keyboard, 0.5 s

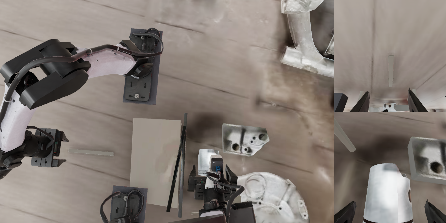R 128 1042 18, 2 67 74, 100 0 -3, 91. L -299 1003 71, 31 95 -1, 8 -1 100, 50. Camera 1089, 0 98 18, 100 0 0

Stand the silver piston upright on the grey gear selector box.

R> d1 f10
